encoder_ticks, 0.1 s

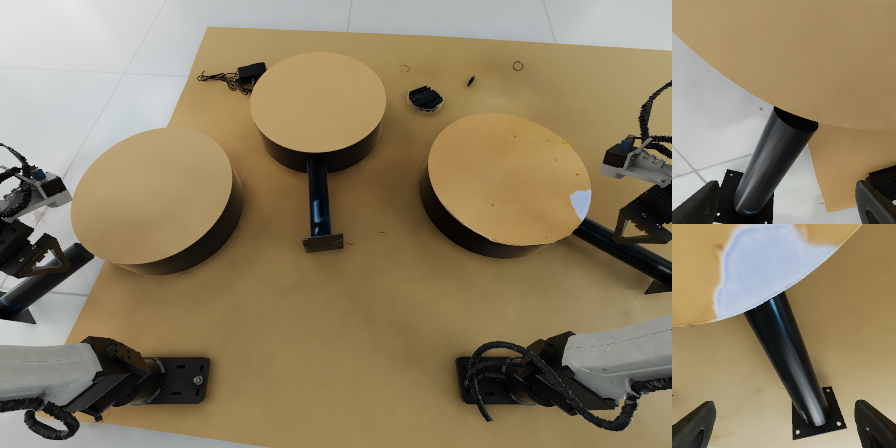R joints -38 101 82 -74 5 -68, 236 -513 114, -10 -4 -99, 51 -86 -1, 94. L joints 42 90 68 -71 -1 66, 191 483 106, -5 -2 -100, -41 -91 4, 93. Camera 31 -14 572, 41 1 -91, 0 -100 -1
1618,3203,2983,1210,2109,1270,94,2520,3071,2823,1238,2040,2798,93

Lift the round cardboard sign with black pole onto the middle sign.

1606,3185,2997,1205,2038,1020,94,2535,3046,2839,1228,2059,3066,94
